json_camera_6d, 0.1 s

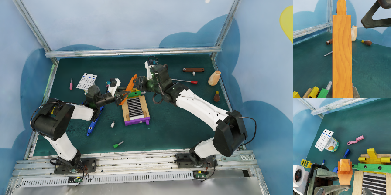R -38 -77 866, -64 -22 73, 75 1 66, 43. L -99 -37 936, 88 -36 31, 47 68 -56, 18. Camera 946, 0 -54 -84
{"right": {"position": [-0.038, -0.077, 0.866], "rotation": [0.154, -0.975, -0.161, 0.749, 0.009, 0.662], "gripper": 0.043}, "left": {"position": [-0.099, -0.037, 0.936], "rotation": [0.009, -0.636, -0.771, 0.472, 0.683, -0.557], "gripper": 0.018}}

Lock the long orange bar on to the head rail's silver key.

{"right": {"position": [-0.038, -0.079, 0.864], "rotation": [0.152, -0.973, -0.173, 0.748, -0.002, 0.664], "gripper": 0.044}, "left": {"position": [-0.099, -0.038, 0.933], "rotation": [0.002, -0.628, -0.779, 0.472, 0.687, -0.552], "gripper": 0.003}}
